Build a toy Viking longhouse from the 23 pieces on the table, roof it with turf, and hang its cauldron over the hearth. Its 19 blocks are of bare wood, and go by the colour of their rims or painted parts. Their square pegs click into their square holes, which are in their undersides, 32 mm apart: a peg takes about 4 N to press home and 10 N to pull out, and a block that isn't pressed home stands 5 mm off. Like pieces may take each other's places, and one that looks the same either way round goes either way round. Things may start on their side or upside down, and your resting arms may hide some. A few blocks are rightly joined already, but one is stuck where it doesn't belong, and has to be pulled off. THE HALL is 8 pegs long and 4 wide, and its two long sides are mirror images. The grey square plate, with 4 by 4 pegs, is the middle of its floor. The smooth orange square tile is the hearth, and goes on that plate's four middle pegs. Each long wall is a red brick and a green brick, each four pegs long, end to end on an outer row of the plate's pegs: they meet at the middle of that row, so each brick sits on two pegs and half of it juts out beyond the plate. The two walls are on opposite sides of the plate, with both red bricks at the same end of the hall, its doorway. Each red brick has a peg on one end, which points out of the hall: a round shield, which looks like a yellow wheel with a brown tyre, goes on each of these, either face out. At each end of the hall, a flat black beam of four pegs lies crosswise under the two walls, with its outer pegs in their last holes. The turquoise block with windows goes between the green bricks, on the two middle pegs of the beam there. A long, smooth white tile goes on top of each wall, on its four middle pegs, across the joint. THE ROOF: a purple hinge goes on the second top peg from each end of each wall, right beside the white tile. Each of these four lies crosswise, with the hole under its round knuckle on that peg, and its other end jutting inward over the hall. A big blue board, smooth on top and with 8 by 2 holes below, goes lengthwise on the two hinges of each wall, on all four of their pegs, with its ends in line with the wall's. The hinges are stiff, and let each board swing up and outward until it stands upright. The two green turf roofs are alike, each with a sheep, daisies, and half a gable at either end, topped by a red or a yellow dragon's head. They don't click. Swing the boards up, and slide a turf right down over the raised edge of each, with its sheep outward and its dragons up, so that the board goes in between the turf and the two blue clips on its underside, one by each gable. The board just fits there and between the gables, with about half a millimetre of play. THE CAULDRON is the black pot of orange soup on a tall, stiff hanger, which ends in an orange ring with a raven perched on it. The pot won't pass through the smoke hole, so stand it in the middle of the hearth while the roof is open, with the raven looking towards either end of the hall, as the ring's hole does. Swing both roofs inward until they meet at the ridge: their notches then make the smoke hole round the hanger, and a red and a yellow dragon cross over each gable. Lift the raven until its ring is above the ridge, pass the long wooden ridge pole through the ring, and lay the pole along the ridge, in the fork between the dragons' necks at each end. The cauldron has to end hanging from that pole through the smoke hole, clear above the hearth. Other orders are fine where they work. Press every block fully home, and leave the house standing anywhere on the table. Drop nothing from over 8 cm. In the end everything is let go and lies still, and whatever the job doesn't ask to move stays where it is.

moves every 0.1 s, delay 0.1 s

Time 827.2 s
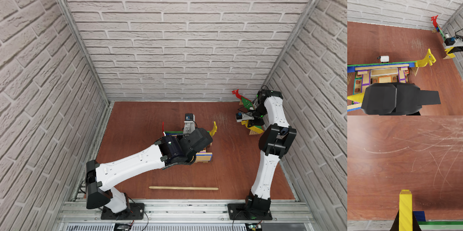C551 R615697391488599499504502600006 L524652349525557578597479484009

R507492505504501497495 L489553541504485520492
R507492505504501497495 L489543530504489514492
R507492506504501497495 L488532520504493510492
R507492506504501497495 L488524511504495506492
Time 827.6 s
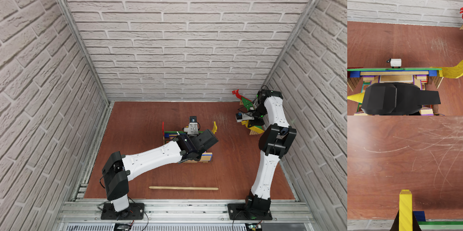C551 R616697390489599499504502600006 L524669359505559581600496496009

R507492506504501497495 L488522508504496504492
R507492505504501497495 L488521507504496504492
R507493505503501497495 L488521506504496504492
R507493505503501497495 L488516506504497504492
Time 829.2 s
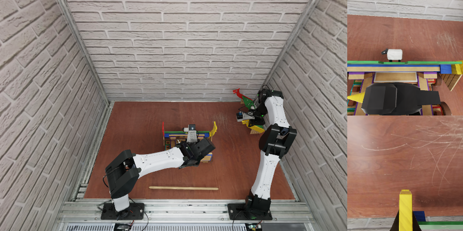C551 R617697391490600500504500600006 L525684360504557582600497497009

R501495502 L485504504502496505492
R501495501 L485504504502497505492
R501495500 L485504504502497505492
R500495500 L485504504502496505492
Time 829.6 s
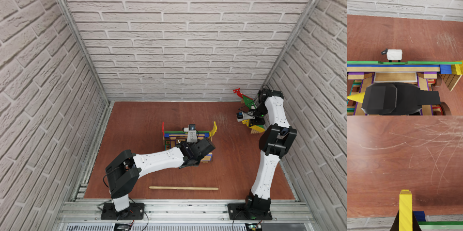C551 R617697392491600501505499600006 L525684360504557582600496497009

R500495500 L486504503502497505492
R500495500 L486504503502497505492
R500495500 L485504503502497506492
R500495500 L485504503502497506492
R500495500 L485505503502497506492
R500495500 L485504503502497506492
R500495500 L485504503502497506492
R500495500 L485504502502497505492
R500495500 L485505503502497505492
R500495500 L485504503502497505492
R500495500 L485504503502497505492
R500495500 L486503503502497505492
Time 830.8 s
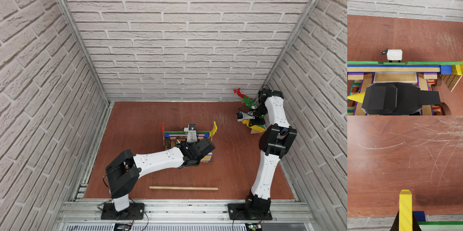C551 R617697392491600501505499600006 L525684361505557582600496497009

R500495500 L485503503502497506492
R500495500 L485504503502497506492
R500495500 L485504503502497506492
R500495500 L485503503502496506492
R500496500 L485503503502496505492
R500497500 L485503503502497505492
L485503503502497506492
L486503502502497505492
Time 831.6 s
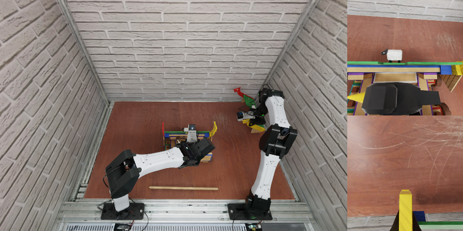C551 R617695392492600502505498600006 L525684361504557582600496497009

L486504503502497505492
L485503503502497505492
L486503502502497505492
L485504502502497506492
L485504502502497506492
L485504502502497506492
L485504503502496505492
L485504503502497505492
L487503502501497505492
L489502502501497504492
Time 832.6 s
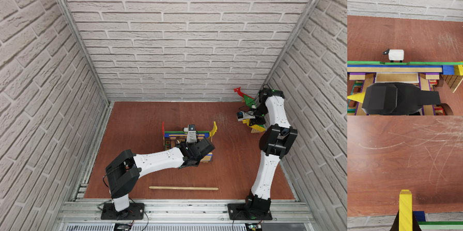C551 R617695392492600503505498600006 L524685361503557582600498498009

L489501502501497504492
L490501502501497504492
L490501502501498504492
L490500502501498504492
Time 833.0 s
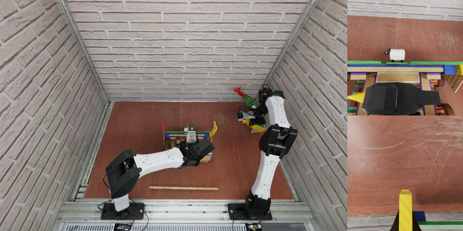C551 R617695392492600503505498600006 L523685361503557582600498498009

L490500502501498503492
L490500502501498503492
L491500502501498503492
L490503502501498503492
L490505502501498503492
L490510502501498503492
L490513502500498503492
L490512502500498502492
L491512503
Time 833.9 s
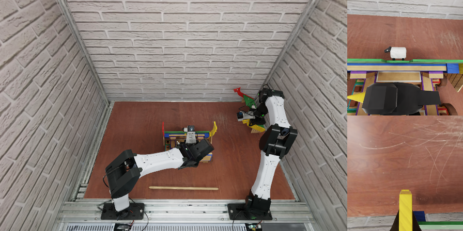C551 R617696392492600502505498600006 L523687361502557582600499498009

L492513502
L493513502
L494514501
L493513502
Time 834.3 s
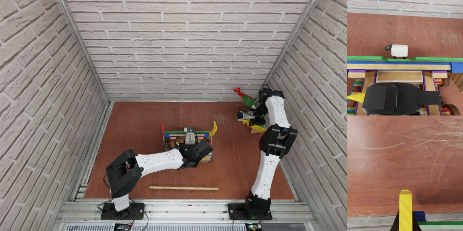C551 R617696392492600502505498600006 L522689361502557582600499499009

L493511502
L493509501
L493507501
L493506501
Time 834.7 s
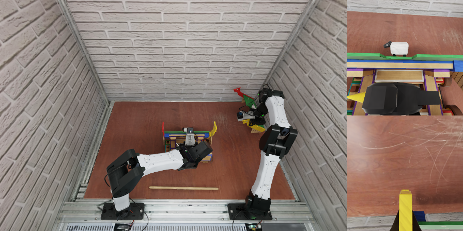C551 R617696392492600502505498600006 L522691361502557582600498499009

L493506501
L493506501
L493506501
L493506501
L493505501
L495503501
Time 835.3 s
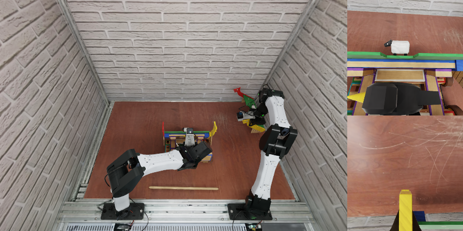C551 R617696392492600502505498600006 L522692361502557582600499499009

L497501501
L498499501
L498499501
L498499501
L498499501
L498499500
L498499500
L498499500
L498499501
L498499500
L498499500
L498499501
L498499500
L498499500
L498499501
L498499501
L498499500
L498499500
L498499500
L498500501
L498501500
L498502500
L498503500
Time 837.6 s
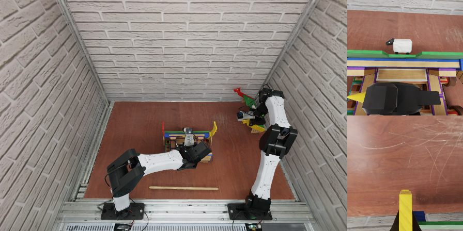C551 R617696392492600502505498600006 L521693361501557582600500499009

L498502501
L499502500
L499502500500500501524
L499502500500500501524
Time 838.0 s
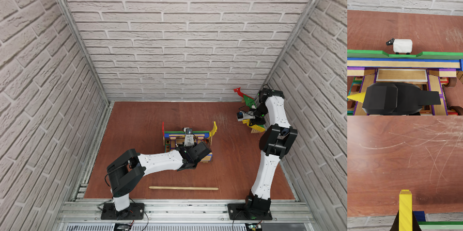C551 R617696392492600502505498600006 L521693361501557582600499499011

L498502500500500501519
L498502500
L498503500
L498502500
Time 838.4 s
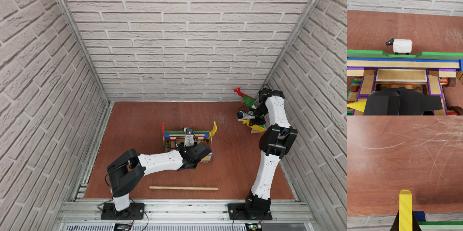C551 R617696392492600502505498600006 L521693361501557582600499499031

L498502500
L498502500
L498502500
L498502499
L498500496
L498498493
R500494502502500499495 L497491483
R501487504504500499495 L495484475
R502471508509500498495 L485475471497503509500
R503455512514500496495 L473465472496507515500
R504439514519500495495 L449460482492514528500
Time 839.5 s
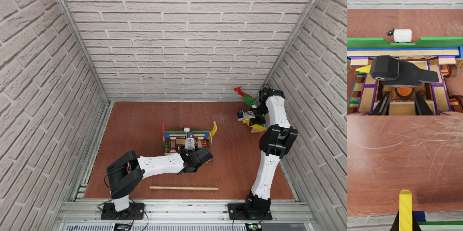C551 R618693393492600505505495600006 L520693355499559581600505497031

R503430512521500494495 L433460488488522539500
R502429508521500494495 L418469486481530548500
R501433505520500494495 L410481481476536554500
R497439502519501495495 L409492468470542555500
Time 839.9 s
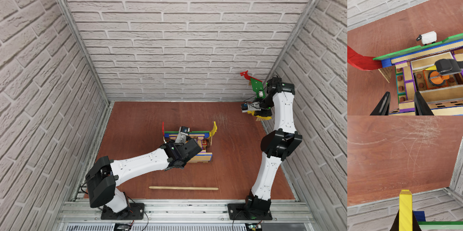C551 R619673396498597526504474596006 L501680353492564576591535480031

R494442500518502495495 L411499458466547555500
R478450502515507497495 L415503450463548548500
R464454506514512498495 L418506444462548542500
R440463507513518502495 L426513450463532524500
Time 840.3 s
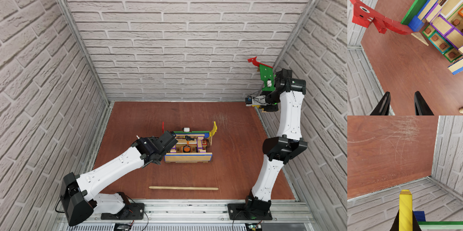C551 R617656395504591541507459591006 L472676346482577562552560440031

R425470504511523505495 L433519457465517508500
R422473498512528509495 L442522473472494488500
R427470497516532510495 L451523483479478474500
R434468491518535513495 L458517491490467464500
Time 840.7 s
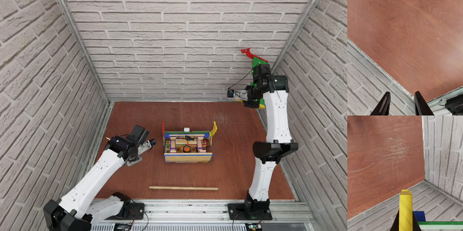C551 R590648394505588548521452585006 L446681338476590537547544423031

R439464489521536514495 L463511496499463459500
R446464489522534516495 L466503499509463459500
R451467489521532517495 L468497502516464461500
R458470490520529518495 L481493504518474469500
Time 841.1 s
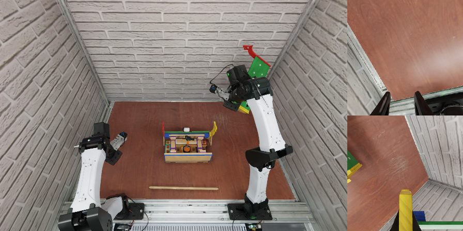C551 R567640387508582557548447570006 L425685335491596526589519460031

R461471489520527518495 L491490506517483476500
R459480489518526517495 L506490508514495484500
R455486490517525517495 L512492507510500489500
R449494491516524517495 L515493506507503492500
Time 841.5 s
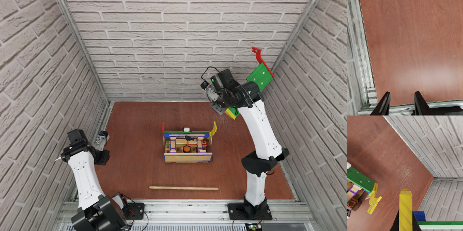C551 R551634380507575565569449551006 L417685335501593536599505484031

R446500491515524517495 L514494504505504494500
R442505488515524518495 L512494503505503495500
R438509486516524518495 L512494503505503495500
R437509481517523520495 L511495502504503495500
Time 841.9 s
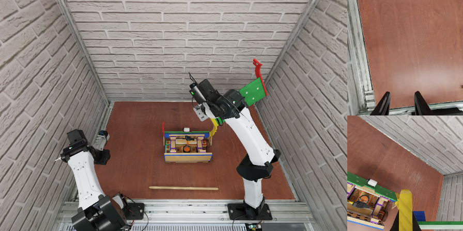C551 R533633371504569572585460534006 L418684336503592538599503484031

R438509477517522521495 L511495502504503496500
R443508475517520521495 L511495502504503496500
R448507475517519520495 L511495502504503496500
R454505474517517520495 L511495502504503496500
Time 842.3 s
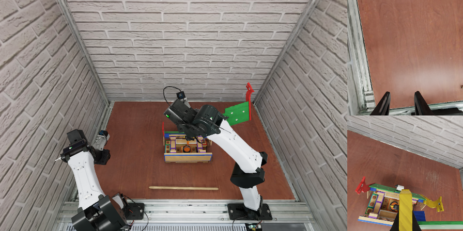C551 R513635359500562578596477518006 L418684336503592538599503484031

R457504473517515519495 L511495502504503496500
R461504472516513518495 L511495502504503496500
R461506473515511516495 L509495501504502496500
R462520482513509510495 L507496500503502497500
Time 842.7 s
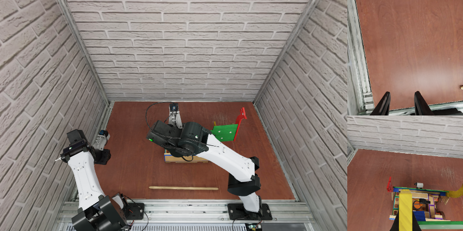C551 R500635348495554584600498507006 L419684337505592540598502483031

R463530489511508505495 L505498500
R468541501509507500495 L503500499
R470547508508505497495 L503500499
R477547511507504495495 L502500498
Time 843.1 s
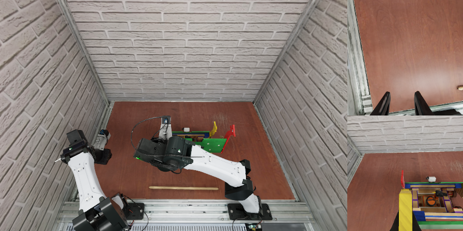C551 R491644343496551586600505502006 L420683337507591542598501481031

R481541511507503496495 L502500498
R488525512508502498495 L502501498
R492516511508502499495 L502501498
R496505509508502499495 L502501498
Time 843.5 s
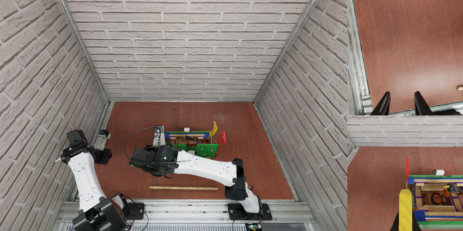C551 R486660344498551586600500502006 L420683337507591542598501481031

R499495508508502500495 L502500498
R501490507508501499495 L502500499
R503491505508501498495 L501500499
R504490505507501497495 L501500498
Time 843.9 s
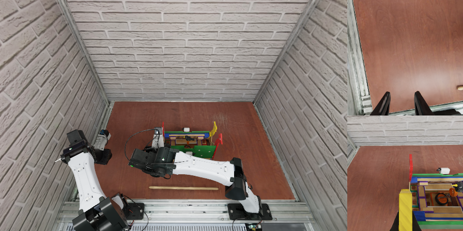C551 R484662345497551586600503502006 L420683337507591542598501481031

R504490505507502497495 L501500498
R504490505507502497495 L501500498
R504490505507502497495 L501500498
R504490505507502497495 L501500498
R504490505507502497495
R504490505507502497495
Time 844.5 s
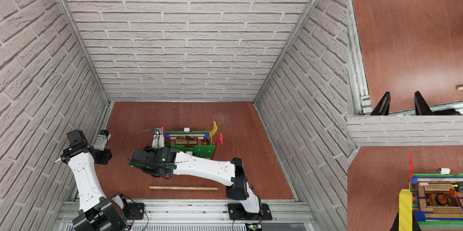C551 R484662345497550586600503502006 L420683337508591542598500481031

R504491505506502497495
R503493504505501497495
R501495502504501498495
R501496502
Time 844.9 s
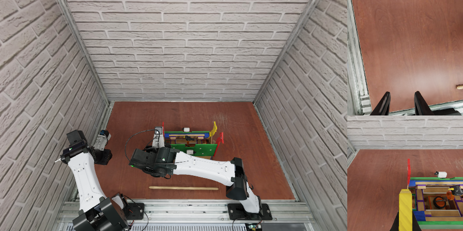C551 R485661346499547588600501501006 L420683336508591541598500481031

R500497501
R500498501
R500498501
hold
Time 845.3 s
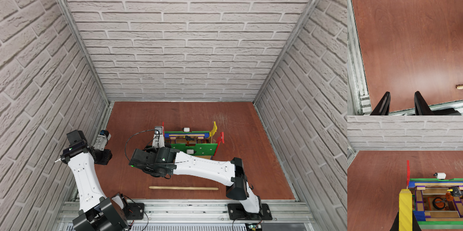C551 R485660346499546589600500500006 L420683336508591541598500481031

hold
hold
hold
hold
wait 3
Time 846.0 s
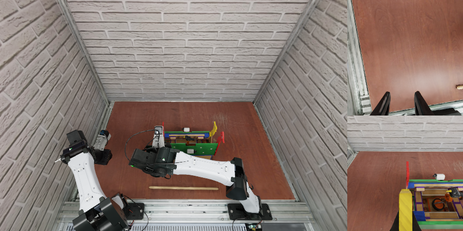C551 R486660346500545589600500500006 L420683336508591541598500481031

hold
hold
hold
R499502500
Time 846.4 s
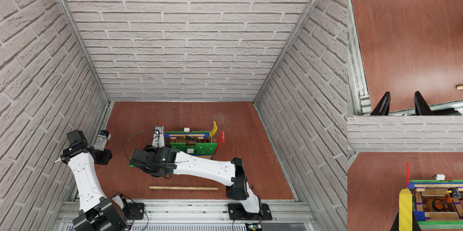C551 R485659346500544590600500500006 L420683336508591541598500481031

R499502500
R499503499
R499504499
R499506499
R499508499
R499511498
R499513498
R500515498
R500515497500500498495
R500516497
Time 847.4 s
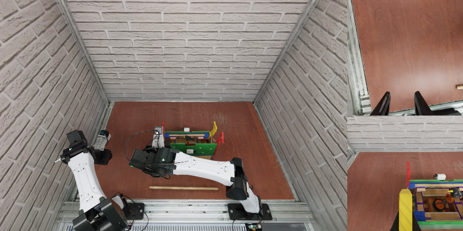C551 R485661347500544590600500500006 L420683336508591541598500481031

R500515497
R500514496
R501512496
R501511496
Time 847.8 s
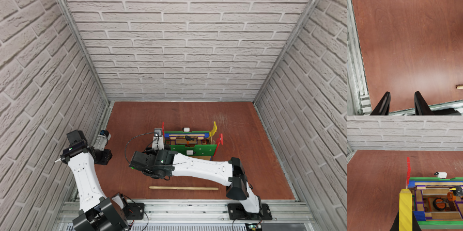C551 R485665347501544590600499500006 L420683336508591541598500481031

R501511496
R501508496
R502507497
R502505498
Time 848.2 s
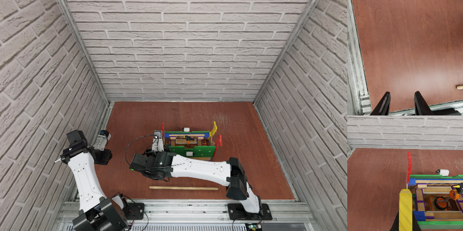C551 R485668347501544590600498500006 L420683336508591541598500481031

R502503499
R503501501
R503501502
R503501502
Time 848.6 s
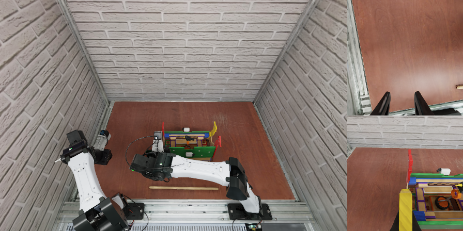C551 R485670347501544590600498500006 L420683336508591541598500481031

R502501501
R502501501
R502501501
R502501501
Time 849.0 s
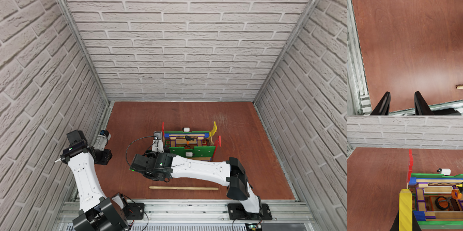C551 R484670347501544590600498500006 L420683336508591541598500481031

R502501501
R502501501
R502501501
R502501501
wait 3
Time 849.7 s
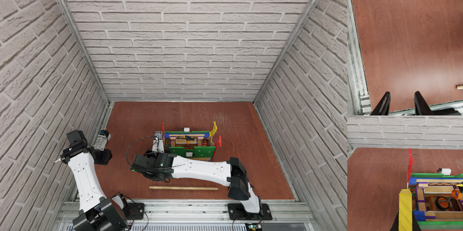C551 R485670347500544590600499501006 L420683336508591541598500481031

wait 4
R500502500
R500504500
R500506500
R500509500
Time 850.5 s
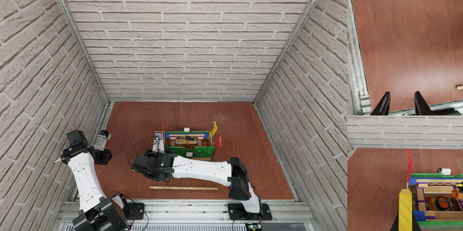C551 R485670347500544590600499501006 L420683336508591541598500481031

R500510499
R499512499501500500495
R499513498
R499515498
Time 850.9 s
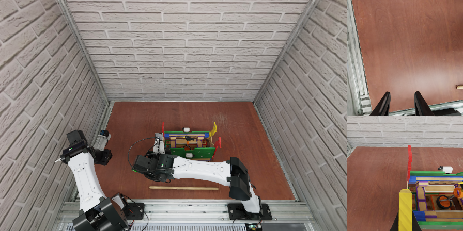C551 R485673347500544590600500501006 L420683336508591541598500481031

R499516498
R499517498
R499517498
R498517497500500501495
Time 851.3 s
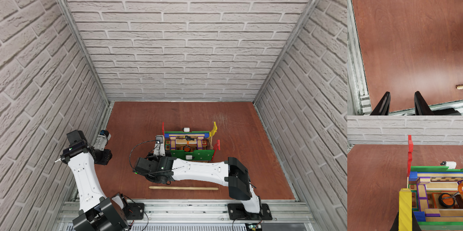C551 R485678347499544590600500501006 L420683336508591541598500481031

R497518496499500502495
R495517495497500504495
R492518494496500505495
R492518494495500506495
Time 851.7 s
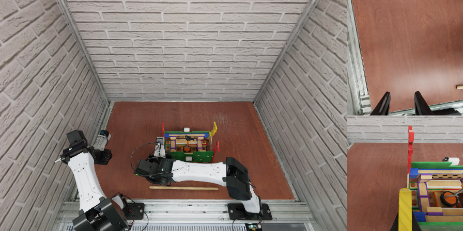C551 R485681346499544590600500501006 L420683336508591541598500481031

R491520494494500506495
R491520494494500506495
R491519493494500506495
R491519493494500506495
R491520494494500506495
R492517494495500505495
R493515495496500505495
R496511496498500503495
R498506497500500501495
R499504498500500500495
R500502498501500499495
R500502498501500499526
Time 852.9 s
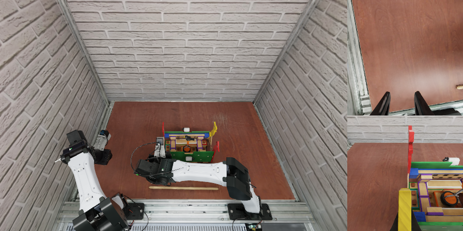C551 R485681346499544590600500501006 L420683336508591541598500481031

R500503498501500499526
R500503498501500499519
R499503496
R499503495
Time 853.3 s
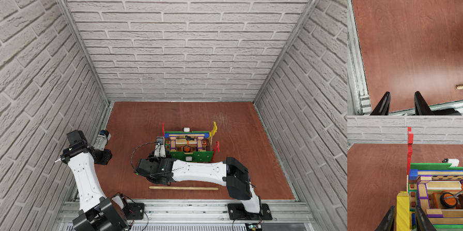C551 R486681347499543590600500501030 L420683336508591541598500481031

R499503495
R499503495
R499503495
R499503495
R499503495
R500503496
R500503497
R500503497
R500503497
R500503497
R500503497
R500503497
R500503498
R500503498
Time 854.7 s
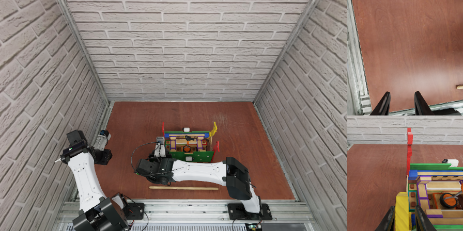C551 R486681347500543590600500500030 L420683336508591541598500481031

R500503498
R499503498
R499503498
R499503498
R499503498
R499503498
R499503498
R499502498
R499502498
R499502498
R499502499
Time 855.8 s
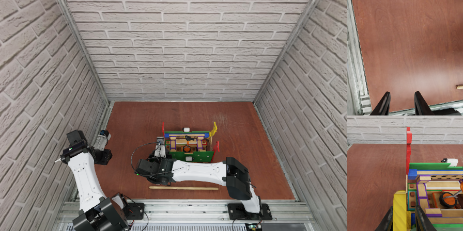C551 R486681347500543590600500500030 L420683336508591541598500481031

R499502499
R499500497
R499499495
R499494491
R498489487
R498482483
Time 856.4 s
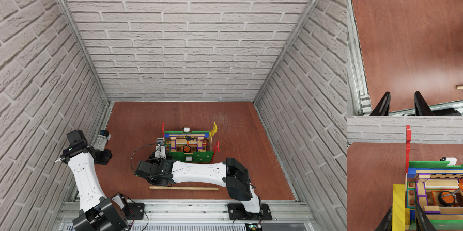C551 R486681345500543590600498501030 L420683336508591541598500481031

R498476481
R501475475498499501500
R505477469496496499500
R511482460491489497500
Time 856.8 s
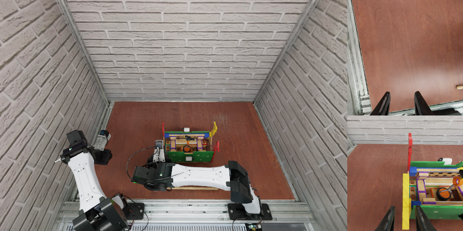C551 R485675338498544590600499502030 L420683336508591541598500481031

R517484453487483496500
R523490448483477496500
R525498446480472495500
R519515466481482496469
